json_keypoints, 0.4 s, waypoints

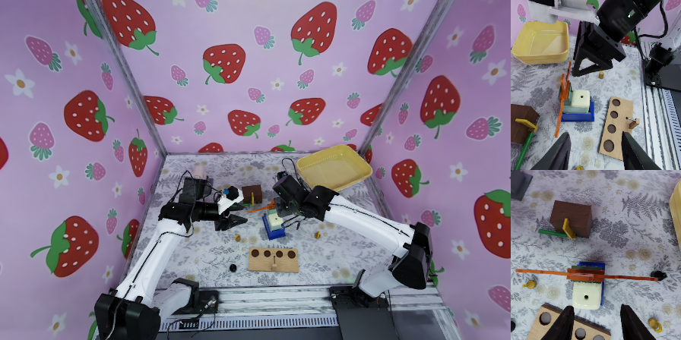R 284 -42 215, 55 18 -81, 28 -96 -2, 43. L 218 111 262, 14 -88 -45, -98 -20 7, 47. Camera -128 76 911, 64 -2 -77, -3 -100 0
{"right": {"points": [218.0, -63.8, 312.6, 275.5, -11.9, 215.6, 293.4, -72.6, 214.5]}, "left": {"points": [201.1, 216.9, 316.7, 185.2, 104.6, 264.9, 251.2, 117.8, 260.1]}}

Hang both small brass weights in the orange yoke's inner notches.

{"right": {"points": [185.8, -227.5, 267.4, 223.8, -148.0, 179.9, 265.9, -196.5, 177.6]}, "left": {"points": [146.4, 197.3, 260.8, 191.7, 98.4, 200.2, 238.2, 145.4, 194.4]}}
